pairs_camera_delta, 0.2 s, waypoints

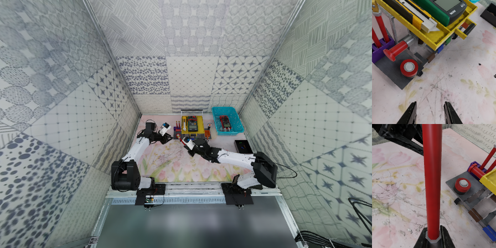R -2 168 794, -70 -7 71, 54 -70 47, 14. L -125 105 831, 70 8 70, 61 44 -66, 34. Camera 887, 0 -63 -77

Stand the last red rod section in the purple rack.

R: position x=+0 y=+0 z=+0 grip=-14 | L: position x=+7 y=+44 z=-72 rotation rx=-4.9 ry=+7.6 rz=-6.4
